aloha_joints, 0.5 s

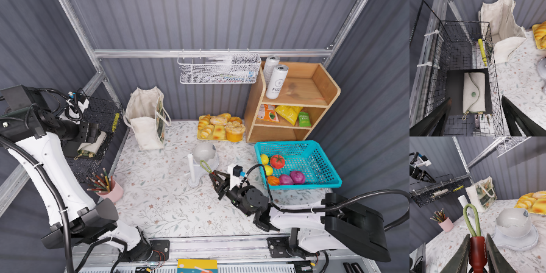R joints 61 84 22 65 18 21, 235 16 197, 73 68 5, 64 -66 -38, 25. L joints 33 95 131 -86 15 37, 321 467 384, 66 14 -74, -6 -97 -23, 78. Camera -59 55 792, 64 -1 -77, -2 -100 -1
[0.583, 1.661, 2.281, -1.501, 0.265, 0.639, 0.87, 1.066, 1.459, 0.383, 1.134, 0.313, 0.360, 0.28]

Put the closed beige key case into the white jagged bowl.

[0.589, 1.670, 2.289, -1.515, 0.273, 0.646, 0.87, 1.071, 1.464, 0.384, 1.150, 0.311, 0.361, 0.22]
